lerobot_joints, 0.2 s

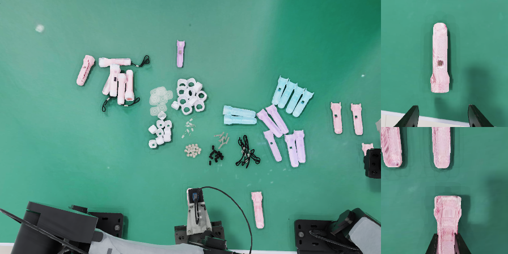R joints -35 67 28 -36 -9 -33, 186 -410 38, 31 -3 -95, -2 -100 2, 18. L joints -100 102 65 -60 -18 -109, 3 27 57, 31 6 -95, 15 -99 -2, 55. Camera 17 39 819, 30 2 -95, 3 -100 -1
{"right_j1.pos": -35.4, "right_j2.pos": 66.8, "right_j3.pos": 28.2, "right_j4.pos": -35.9, "right_j5.pos": -9.0, "right_j6.pos": -33.1, "right_grip.pos": 20, "left_j1.pos": -99.7, "left_j2.pos": 102.0, "left_j3.pos": 64.8, "left_j4.pos": -59.7, "left_j5.pos": -17.6, "left_j6.pos": -109.4, "left_grip.pos": 60}

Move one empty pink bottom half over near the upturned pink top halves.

{"right_j1.pos": -35.9, "right_j2.pos": 68.1, "right_j3.pos": 26.8, "right_j4.pos": -33.1, "right_j5.pos": -11.7, "right_j6.pos": -35.0, "right_grip.pos": 4, "left_j1.pos": -100.0, "left_j2.pos": 102.0, "left_j3.pos": 64.7, "left_j4.pos": -59.9, "left_j5.pos": -18.9, "left_j6.pos": -109.7, "left_grip.pos": 60}
